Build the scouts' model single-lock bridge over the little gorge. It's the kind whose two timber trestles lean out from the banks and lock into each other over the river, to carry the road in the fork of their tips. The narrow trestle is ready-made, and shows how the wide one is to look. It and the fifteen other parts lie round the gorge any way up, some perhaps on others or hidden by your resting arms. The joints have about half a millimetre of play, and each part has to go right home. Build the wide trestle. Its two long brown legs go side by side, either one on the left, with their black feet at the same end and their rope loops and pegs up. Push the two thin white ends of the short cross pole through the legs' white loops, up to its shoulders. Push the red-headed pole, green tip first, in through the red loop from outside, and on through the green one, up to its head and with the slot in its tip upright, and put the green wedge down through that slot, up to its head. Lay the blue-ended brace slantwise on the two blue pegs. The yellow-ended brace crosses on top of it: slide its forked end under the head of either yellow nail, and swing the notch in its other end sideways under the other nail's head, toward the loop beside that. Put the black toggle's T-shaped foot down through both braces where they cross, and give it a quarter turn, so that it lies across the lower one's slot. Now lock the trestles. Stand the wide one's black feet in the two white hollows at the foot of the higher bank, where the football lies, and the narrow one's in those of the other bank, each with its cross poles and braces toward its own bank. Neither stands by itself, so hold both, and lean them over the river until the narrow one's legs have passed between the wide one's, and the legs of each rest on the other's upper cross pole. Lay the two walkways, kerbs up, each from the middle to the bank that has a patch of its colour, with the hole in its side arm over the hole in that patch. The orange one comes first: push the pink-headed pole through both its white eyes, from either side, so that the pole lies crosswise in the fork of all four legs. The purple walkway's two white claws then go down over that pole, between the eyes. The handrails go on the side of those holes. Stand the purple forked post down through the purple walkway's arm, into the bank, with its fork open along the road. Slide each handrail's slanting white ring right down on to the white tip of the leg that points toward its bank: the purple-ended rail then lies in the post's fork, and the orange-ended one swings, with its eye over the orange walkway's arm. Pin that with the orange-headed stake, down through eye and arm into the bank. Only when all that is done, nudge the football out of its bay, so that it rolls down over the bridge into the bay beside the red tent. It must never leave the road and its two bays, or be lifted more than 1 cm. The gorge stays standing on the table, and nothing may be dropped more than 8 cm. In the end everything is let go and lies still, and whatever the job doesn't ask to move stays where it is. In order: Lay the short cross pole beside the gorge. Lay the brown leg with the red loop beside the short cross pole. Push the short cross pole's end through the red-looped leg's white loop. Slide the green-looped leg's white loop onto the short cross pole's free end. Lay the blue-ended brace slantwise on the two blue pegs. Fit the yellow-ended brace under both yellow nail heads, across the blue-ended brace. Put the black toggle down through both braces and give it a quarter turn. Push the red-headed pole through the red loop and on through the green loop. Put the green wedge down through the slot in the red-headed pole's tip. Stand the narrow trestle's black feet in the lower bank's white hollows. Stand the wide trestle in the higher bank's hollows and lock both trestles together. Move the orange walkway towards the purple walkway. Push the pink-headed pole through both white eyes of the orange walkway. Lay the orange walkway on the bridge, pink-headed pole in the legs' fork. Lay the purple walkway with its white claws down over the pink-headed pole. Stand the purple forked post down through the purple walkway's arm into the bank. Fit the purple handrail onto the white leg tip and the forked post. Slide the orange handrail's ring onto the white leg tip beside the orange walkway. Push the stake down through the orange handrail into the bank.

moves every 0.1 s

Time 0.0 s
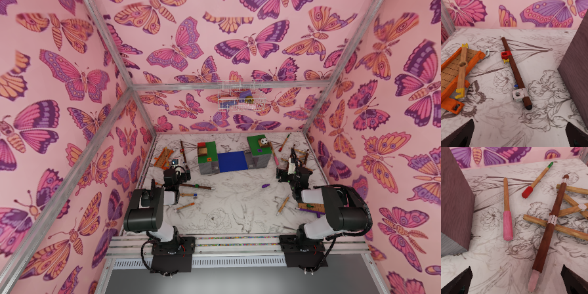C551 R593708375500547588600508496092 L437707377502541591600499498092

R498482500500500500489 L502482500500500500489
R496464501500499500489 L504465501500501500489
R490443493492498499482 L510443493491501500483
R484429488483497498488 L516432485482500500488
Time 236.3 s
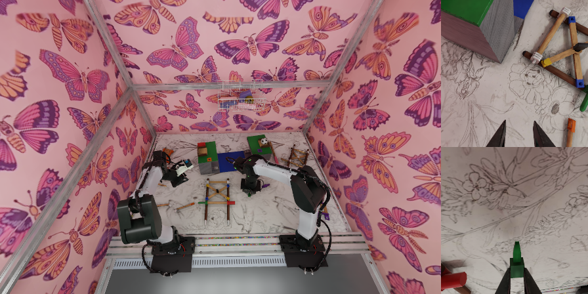C551 R534712337504599484599494484013 L450697353551581527549498413027

R492511505501497498490
R500507502
R501506502
R501506502
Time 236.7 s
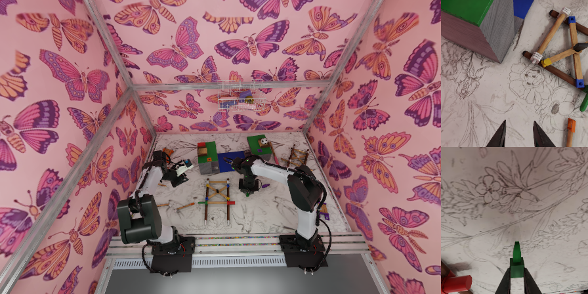C551 R533713337504599485599494486013 L450697353551581527549498413027

R501506502
R501506501
R501505500
R500502500
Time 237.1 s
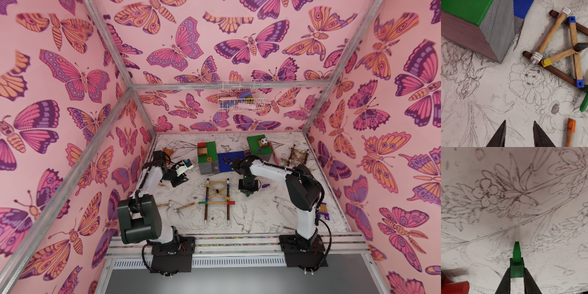C551 R533714337506599485599492486013 L450697353551581527549498413027

hold
R501505499
R502509498
R503512497
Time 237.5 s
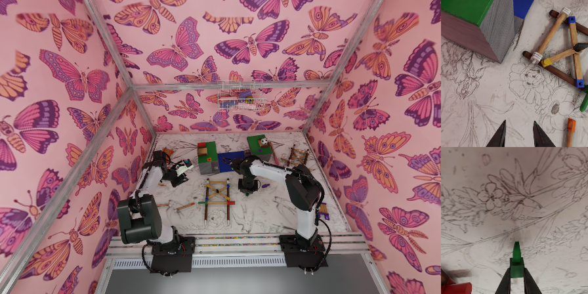C551 R532715338505599486599493486013 L450697353551581527549498413027

R505514494498500498490
R506514493497500498490
R504513496
R502512497499500500490
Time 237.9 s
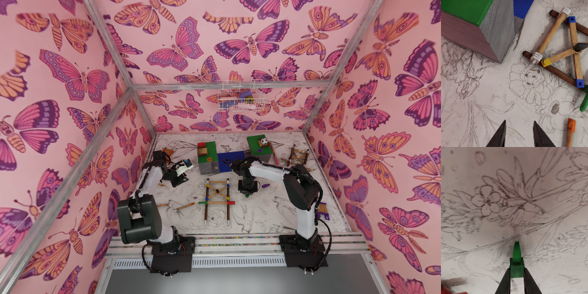C551 R533718338505599486599493486013 L450697353551581527549498413027

R502510498
R502508497
R503506497
R504505496
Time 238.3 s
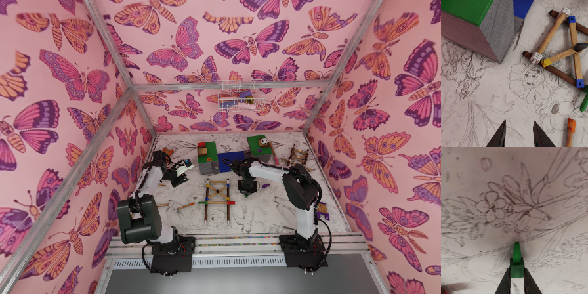C551 R532719339504599487599494486013 L450697353551581527549498413027

R505505495
R505504495
R505505495
R504504495
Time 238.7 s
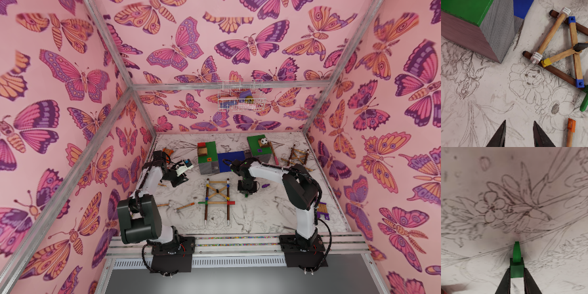C551 R532719339504599487599494486013 L450697353551581527549498413027

R504504495
R504504495
R504504495
R504504495
R504504495
R504504495
R504503495
R504504495
R504504495
R504502495
R504500495
R504500495
R504500495
R504500495498501499514
R504500495498501499512
R503500495498500499510
R499497500
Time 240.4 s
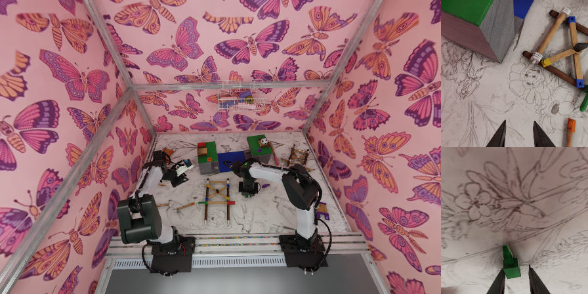C551 R534720337506599484599491487024 L450697353551581527549498413027

R497496502
R497496503
R497496503
R497496503
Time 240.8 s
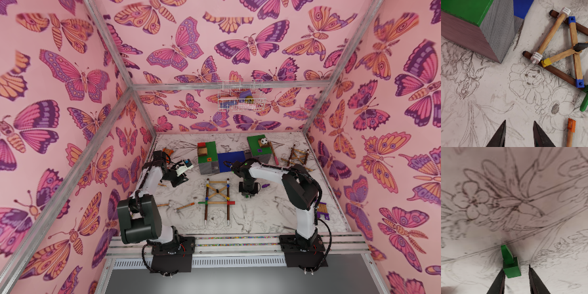C551 R534720337507599484599491487024 L450697353551581527549498413027

R496496503
R497497503
R498498502
hold
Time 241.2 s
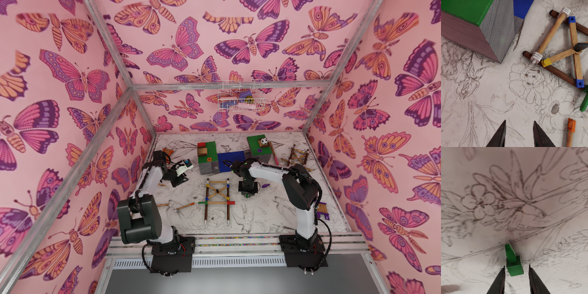C551 R533720337506599485599492487024 L450697353551581527549498413027

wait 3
R499490504501501501500 L513503504496497506500
R499481507502502501500 L526506509493494512500
R499469508 L544510514493487519500
R501461507 L550513519496478525500
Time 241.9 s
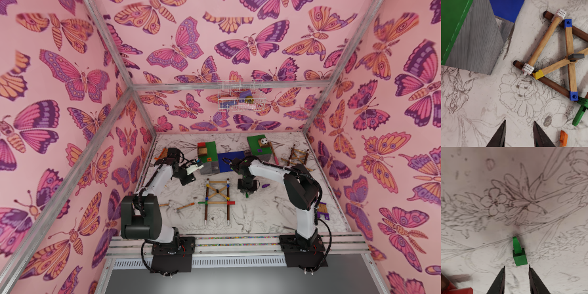C551 R532715339505599486599494486024 L463699354542588521548499412027

R512450510503503500500 L554516516504469525505
R522444514506504500500 L553515515512462523505
R539444519509506500500 L553509512522459514505
R550447523513507499500 L553504510529458507500
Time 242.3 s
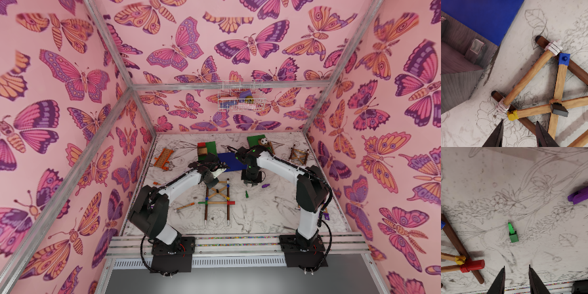C551 R537698345500600493598499480024 L487704353517593534562517423032

R558458522514508496500 L553499504533460497500
R560468520514508495500 L554496499535463490500
R553476517513506494500 L549495493535466483500
R549481513512506494500 L546493490534470479500
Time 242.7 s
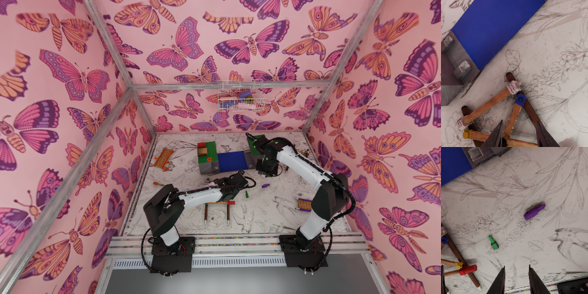C551 R553686352501600507595502470024 L510706346511579561578531446033

R537484510510504494500 L539494486531473475500
R529486509509503495500 L536495485529476473500
R518492506506501496500 L531500483526478471500
R511497504504500497500 L529504481524481471500
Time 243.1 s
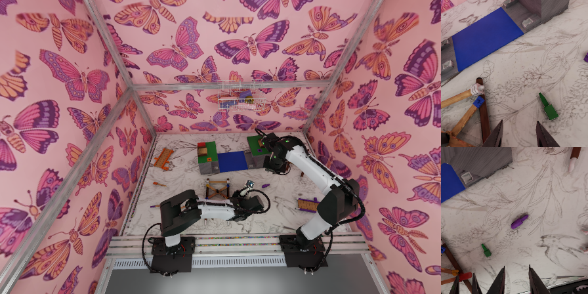C551 R561681354503599514594501466024 L526709337516560578591522464033

R507500503503500497500 L522508484520483473500
R506501503503500497500 L516509488517485475500
R506501503503500498500 L509507495514486479500
R505501503503500498500 L504506500512488482500
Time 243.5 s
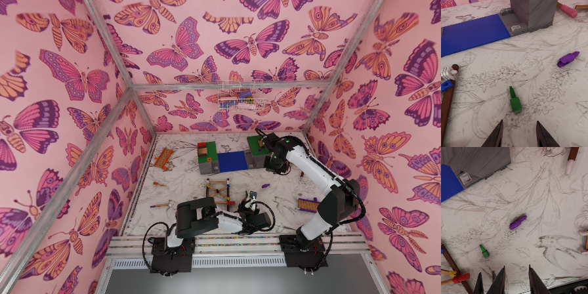C551 R562681354505599514594500467024 L534715331520547586596506474033

R504500503 L498501503509490488500
R502500503 L495496505508492492500
R501501503 L492494505506494496500
L492495505506495498500
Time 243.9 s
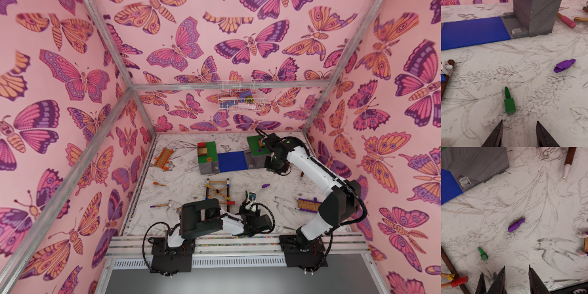C551 R562681354506598516594500467024 L536715331521543588598499478033

L491496504505496499500
L490497504505496500500
L491498503504496501500
L494498502503497501500
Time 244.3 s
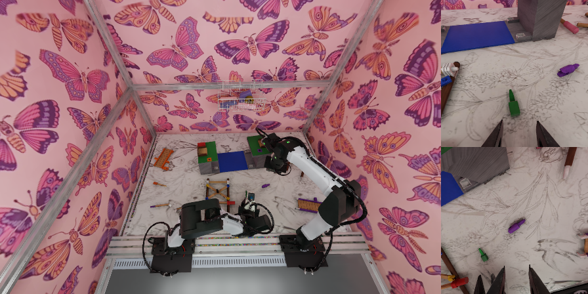C551 R562681355506598517594500467024 L534714332518539590598498481033

L496499501
L498501500
L499502500
L499503499
